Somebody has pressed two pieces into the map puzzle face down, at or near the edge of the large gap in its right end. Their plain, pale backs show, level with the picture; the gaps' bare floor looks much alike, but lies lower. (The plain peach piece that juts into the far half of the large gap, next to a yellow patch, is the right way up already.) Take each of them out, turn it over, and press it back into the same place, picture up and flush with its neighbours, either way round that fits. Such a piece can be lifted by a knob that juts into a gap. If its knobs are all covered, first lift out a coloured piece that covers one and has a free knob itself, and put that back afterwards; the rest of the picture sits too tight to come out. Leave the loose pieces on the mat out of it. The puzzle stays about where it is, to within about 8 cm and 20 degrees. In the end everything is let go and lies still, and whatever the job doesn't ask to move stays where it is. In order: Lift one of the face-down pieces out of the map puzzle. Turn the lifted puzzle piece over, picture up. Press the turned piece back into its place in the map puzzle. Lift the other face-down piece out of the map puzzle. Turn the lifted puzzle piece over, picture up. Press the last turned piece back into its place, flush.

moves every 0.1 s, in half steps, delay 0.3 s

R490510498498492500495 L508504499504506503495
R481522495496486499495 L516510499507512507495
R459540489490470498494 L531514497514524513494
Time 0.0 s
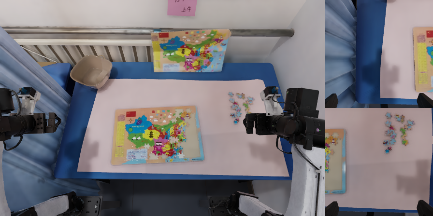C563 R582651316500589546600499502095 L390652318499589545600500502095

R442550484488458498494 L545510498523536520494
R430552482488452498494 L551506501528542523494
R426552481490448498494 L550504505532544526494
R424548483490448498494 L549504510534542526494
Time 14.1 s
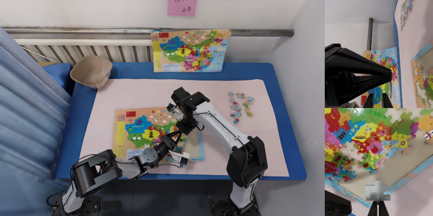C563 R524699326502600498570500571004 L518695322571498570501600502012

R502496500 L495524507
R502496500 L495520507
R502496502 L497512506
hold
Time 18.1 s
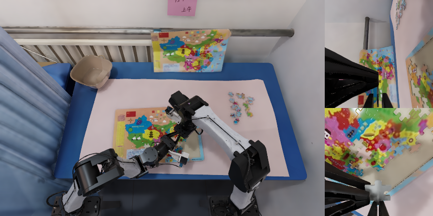C563 R522698322501600499571500571004 L517698323571500571499600501010

hold
hold
hold
R500500500500500500514
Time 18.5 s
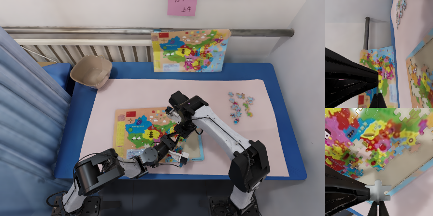C563 R522698322501600499571500571004 L517698323571500571499600501001

R500500500500500500508
hold
hold
hold
hold
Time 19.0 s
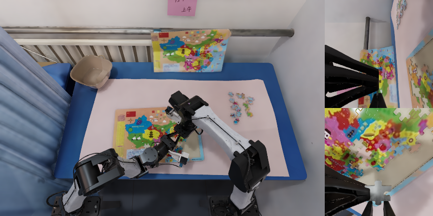C563 R522698322501600499571500571013 L517698323571500571500600501001

hold
R500488500
R500476500
R500452500
R500432502
R500428498 L500500500467500470500
R506434491 L500500500436500438500
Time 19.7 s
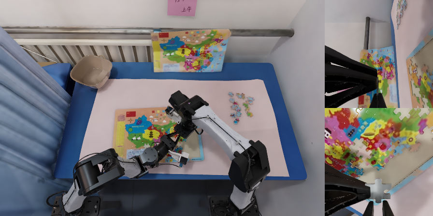C563 R522697322501600499571500571013 L517698323571499571500600501001

R509458485493502495500 L500500498410502411500
R509478485493502495500 L500500498396502399500
R508496487491504492500 L500500500389502391500
R506502491493504495500 L500500500385502389500
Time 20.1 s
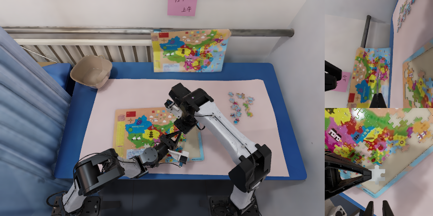C563 R521684323498600503571499571013 L517698323571500571520596480001

R501504496496504497500 L500500500384502387500
R500506500 L500500498382502386500
R500506500 L500502498382502386500
R500506500 L500502500382502386500
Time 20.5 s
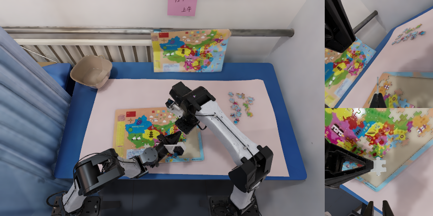C563 R522682321500600501572499569013 L517698323571500570561551439001

R500510500496502497500 L500502500384502387500
R500514500 L500502500384502387500
R498524500 L500502500384502387500
R498532500 L498502502384502387500
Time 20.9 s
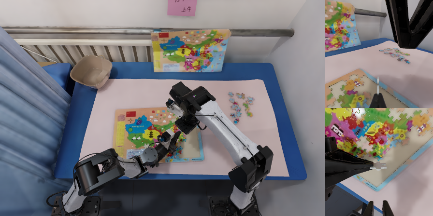C563 R522682321500600501573499569013 L517698323571500570569484430001

R498544500 L498502500387502389500
R497546504 L500502500396502399500
R495536507 L500502500415502418500
R494528509506502503500 L500504500444500448500
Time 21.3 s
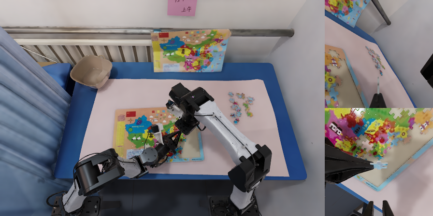C563 R522685321501600499573500568013 L517698323572500570540418458001

R494522509506502503500 L500504500468500472500
R495522507 L500504500486500487500
R495518507 L500504500493500495500
R497514506
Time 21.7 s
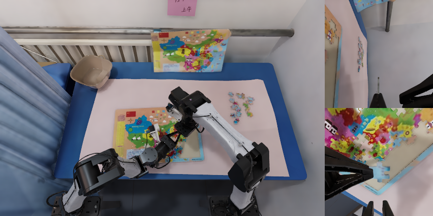C563 R522692320502600497573500568013 L517698323572499569502400496001

R497514506
R497514504
R497510504
R499506504
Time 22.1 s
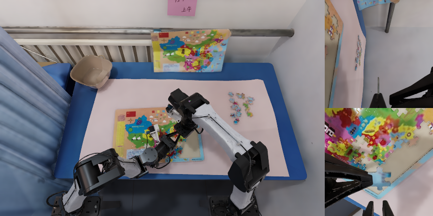C563 R522694321502600498574500568013 L517698323572499569499400500001

R499502504
hold
hold
hold
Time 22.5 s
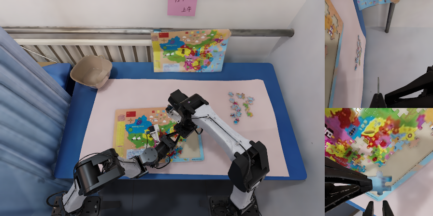C563 R521695321502600498574500568013 L517698323572499569499400500001

R500496502
R500494502
R500492502
R500494502
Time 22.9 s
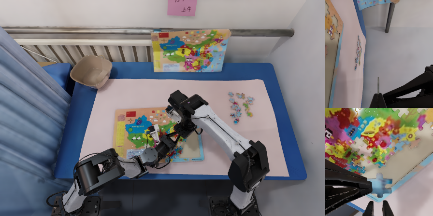C563 R522696321502600498574500568013 L517698323572499569499400500001

R504502501
R506510501500498498500
R506514501
R504516503
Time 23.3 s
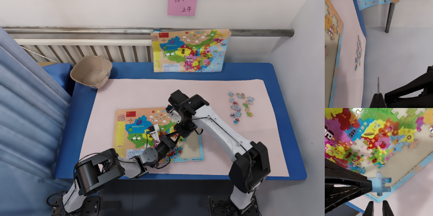C563 R521695321501600499574500568013 L517698323572499570500400500001

R501512504
R501508504
R499504506
R499502506
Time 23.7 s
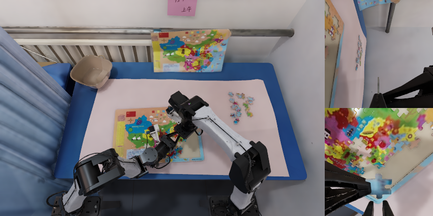C563 R522698321502600499574499568013 L517698323572500570500400500001

R499502506
R499502506
R499502506
R499502506
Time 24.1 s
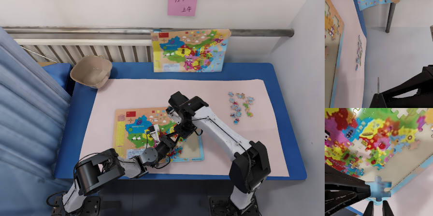C563 R522698321502600500574499568013 L517698323572500570500400500001

R499502506
R499502506
R499502506
R499502506
R499504504
R500508500
R500508498
R500504498
hold
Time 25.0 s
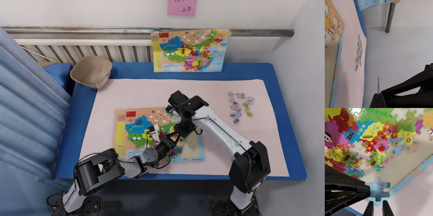C563 R521697322501600501573499568013 L517698323572500570500400500001

hold
hold
R502502498
hold
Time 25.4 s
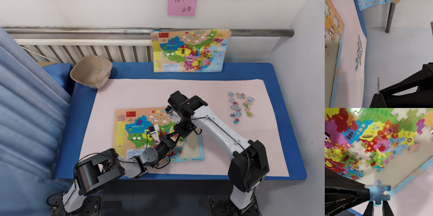C563 R521698322502600500573499568013 L517698323572500570500400500001

hold
R500504498
hold
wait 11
R500500500500500500495
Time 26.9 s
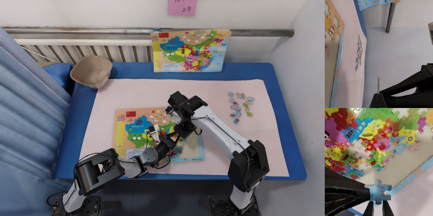C563 R521699322502600499573499568013 L517698323572500570500400500001

R500500500500500500495
R500498500500500500495
R500500500500500500495
hold
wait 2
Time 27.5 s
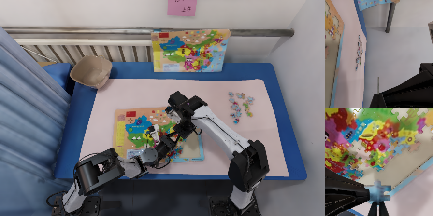C563 R521699322502600500573499568004 L517698323572500570500400500001

R500500500500500500507
hold
hold
hold
L500498500500500500511
L500498500500500500511
L500498500500500500508
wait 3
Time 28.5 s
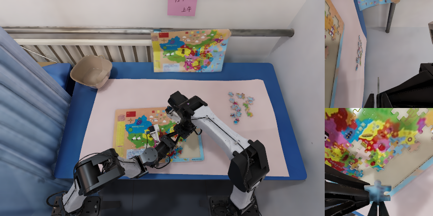C563 R521699322502600500573499568004 L517698324572500570500400500011

L495500495
L488500488
L472502473
L458500460
L444490462497500504500
L438472471495500503500
L426454481491500505500
L418460484486500508500
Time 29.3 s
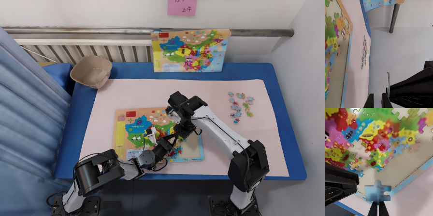C563 R521699322502600499573499568004 L512703320572504570504400502011

L409480486481500515500
L433502490483500513500
R501502496500494500500 L433514486481502517500
R499506492500490500500 L428520481478504521500
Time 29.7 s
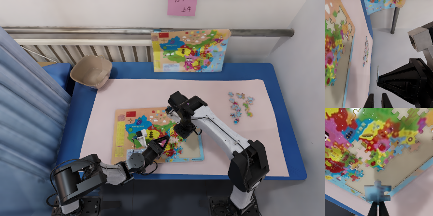C563 R521699322502600499573499568004 L501696316571508570507400505011

R500510488500486502500 L410516478476504522500
R500506490500486502500 L432506484481504515500
R498506486502480502500 L432514480479504517500
R497504481503472505500 L427530475476506522500
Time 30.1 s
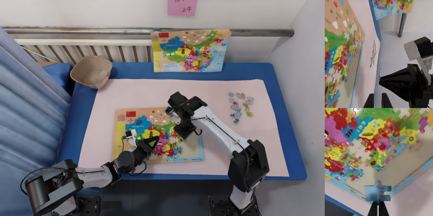C563 R522700321503600498571499570004 L487694315569520570515402513011

R497508473503466505500 L407530474473504526500
R493498481505472507500 L429524478478504521500
R492500476507466507500 L433530474478506523500
R493506470507458507500 L430542470473508526500
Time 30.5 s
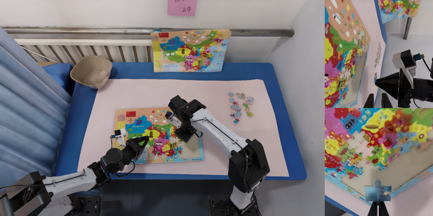C563 R523705317505600496564500577004 L476691314567528568520404520011

R497516459505448507500 L442538474478506523500
R495518459507444507500 L464532475485506516500
R494520464507444509500 L488538476488506512500
R492520466507442509500 L493534481490506508500
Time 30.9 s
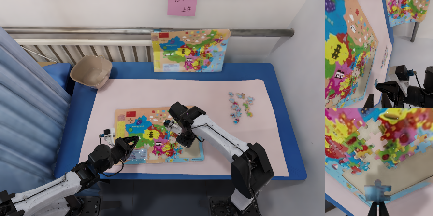C563 R524708312505600496549501587004 L466690314565537567526407526011

R490524474507444509500 L495524485493504507500
R490524478507448509500 L494520489495504505500
R490518486507456509500 L495514491
R489514494505462509500 L497506493
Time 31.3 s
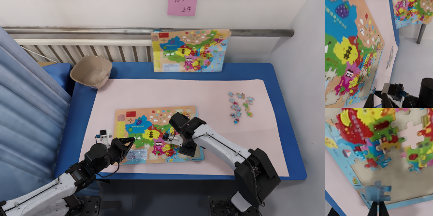C563 R525714305505600497525502597004 L464693312564542564530409530011

R488510500507468507500
R487508502505472507500 L500494500
R488508498503480505500 L500494502
R490510498503488505500 L500496502
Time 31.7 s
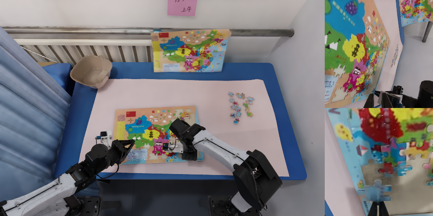C563 R525718303504600498507501600004 L464695311564545562532411531011

R491512494501492504500
R491514492500494502500
R491512494
R491510494
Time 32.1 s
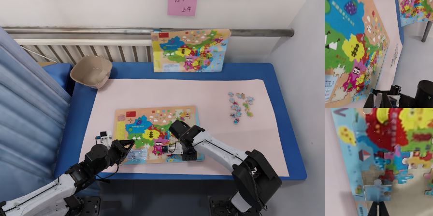C563 R524720303502600500500500600004 L464695311564545562532410531011

R495508493
R497506493
R499506492
R499506492
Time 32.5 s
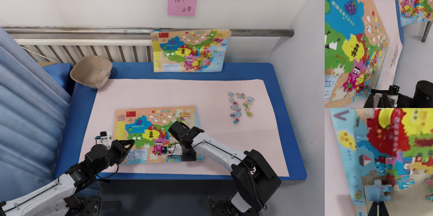C563 R523721303502600501499499600004 L464695311564545562532410531011

R499504492
R497504493
R499502496
R499502496
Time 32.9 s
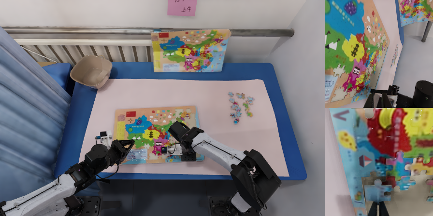C563 R523721302502600501499499600004 L464695311564545562532410531011

hold
hold
R498502498
R496502497
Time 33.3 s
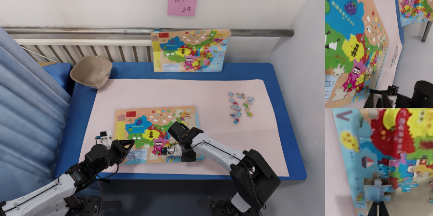C563 R523721302502600500498500600004 L464695311565544562532410531011

R496504497
R496506497
R496506497
R496506499
R496504499
R496504501
R498504500
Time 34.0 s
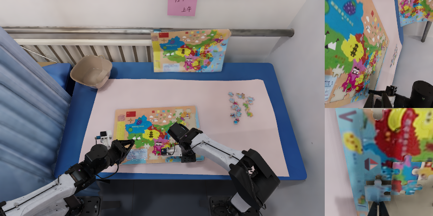C563 R523722301502600500497500600004 L464695311565544562532410531011

R498502502
hold
hold
hold
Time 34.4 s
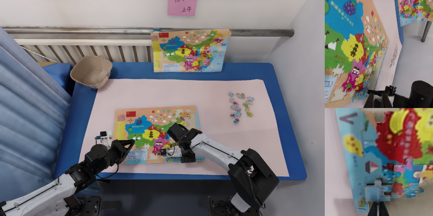C563 R523723301502600500497500600004 L464695311565544562532410531011

hold
R499500504
R499500504
R499498504
R499498504
R499498504
R499498504
R499498504
R499498504
R499498504
R497498504
R498498502
hold
hold
hold
R500498502
R500496502
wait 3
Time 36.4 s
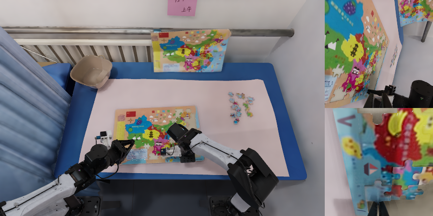C563 R522723302502600500497500600004 L464695311565544562532410531011

hold
hold
hold
hold
hold
R502500498
R502500498
hold
hold
hold
hold
R504500501
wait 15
R500500500500500500514
R500500500500500500507
hold
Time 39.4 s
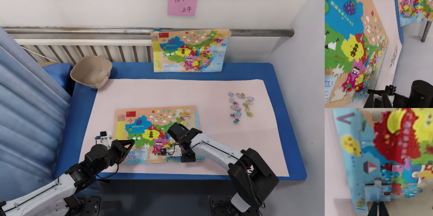C563 R523723302502600500497500600004 L464695311565544562532410531011

hold
hold
hold
hold
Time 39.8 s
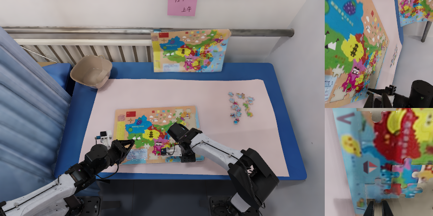C563 R523723302502600500497500600012 L464695311565544562532410531011

R498494500
R498488500
R496484499
R492480501
R479482503
R467484504
R469490505
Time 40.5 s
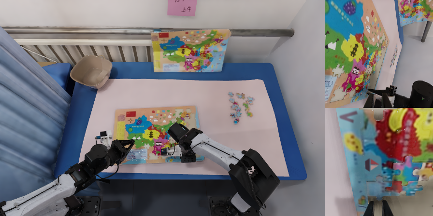C563 R523722301502600499497501600012 L464695311565544562532410531011

R471500501
R478510498
R480512499
R482518499
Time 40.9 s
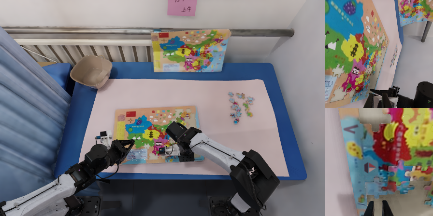C563 R520720302501600501496499600012 L464695311565544562532410531011

R486520502
R486520502
R487522502
R490520500
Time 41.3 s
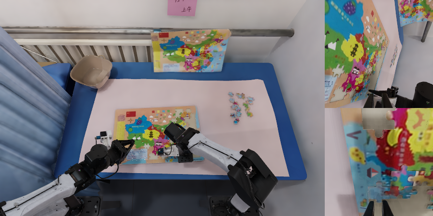C563 R520721301502600500497500600012 L464695311565544562532410531011

R490520498
R492518497
R492516497
R492516497
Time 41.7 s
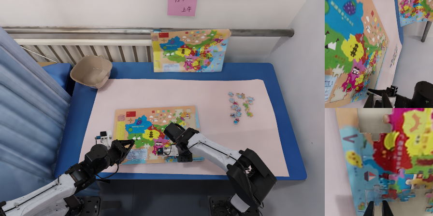C563 R519721302501600501497499600012 L464695311565544562532410531011

R492516497
R492514497
R494506501
R496502501
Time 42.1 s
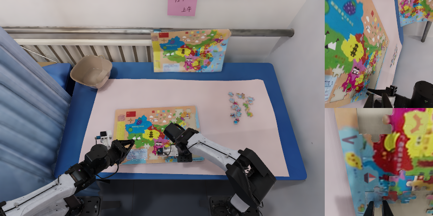C563 R519723301502600500497500600012 L464695311565544562532410531011

R496502501
R496502501
R496502501
R496502501
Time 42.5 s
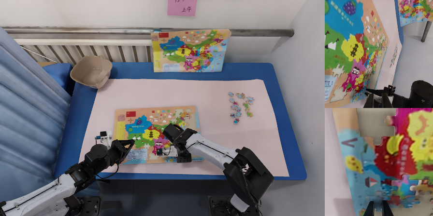C563 R519723301502600500498500600012 L464695311565544562532410531011

R496502501
R496502501
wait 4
R498500500
R498498500
R498494500
R500490500
R500482500
R498474502
R482454523501500508500
R472436544502500513500
R463444563500500514500
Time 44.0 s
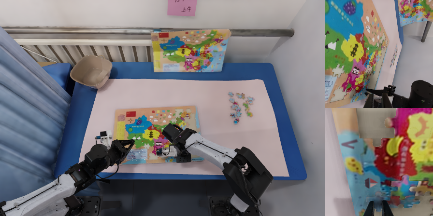C563 R518723301502600500497500600012 L464695311565544562532410531011

R467462563498498512500
R476482557494498509500
R487488540493496505500
R493494531495496507500
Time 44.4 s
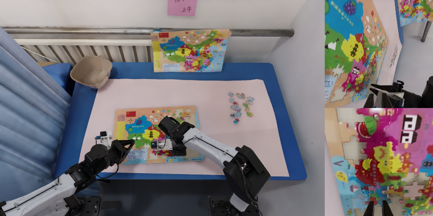C563 R510716309494600503497497600012 L464695311565544562532410531011

R496498526497498508500
R498502522499498506500
R496502526501498506500
R493496527503498507500
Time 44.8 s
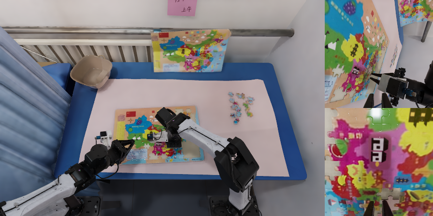C563 R505718316490599500496500600012 L464695311565544562532410531011

R500494524503500507500
R504494521
R509496518
R512498514
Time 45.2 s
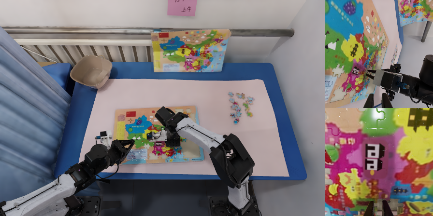C563 R503721318488599499496501600012 L464695311565544562532410531011

R514500511
R515498509
R517496505
R518496501
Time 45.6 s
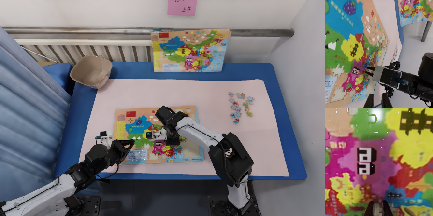C563 R503722320487599500496499600012 L464695311565544562532410531011

R518496501
R518496501
R518494501
R516494499
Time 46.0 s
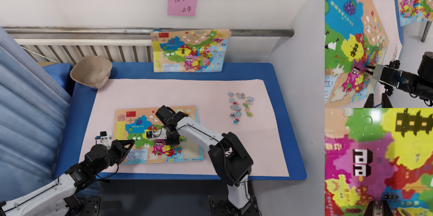C563 R503722321486599501496499600012 L464695311565544562532410531011

R511494496
R507492495
R503490496
R500490498
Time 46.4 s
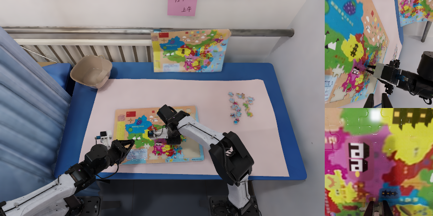C563 R505723321487599500496499600012 L464695311565544562532410531011

R500490500
R498490502
R498490502
R498492502
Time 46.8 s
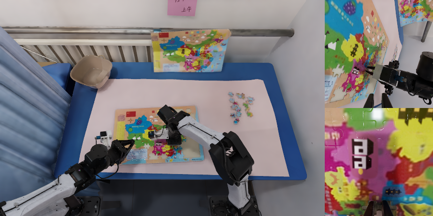C563 R505723320488599499496500600012 L464695311565544562532410531011

R498496502
hold
hold
hold
